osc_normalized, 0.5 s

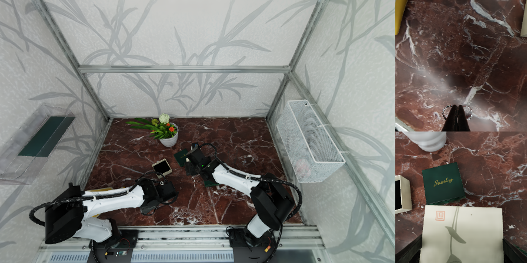R 320 -59 102, 58 21 -79, 28 -96 -4, 87. L 148 161 49, 26 24 -93, 62 -79 -3, 2. Camera -115 -59 905, 63 -1 -77, -1 -100 0

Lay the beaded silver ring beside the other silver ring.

[0.000, 0.000, 0.000, 0.000, 0.000, 0.000, -0.77, -0.052, 0.001, -0.135, -0.007, -0.002, 0.007, 1.00]
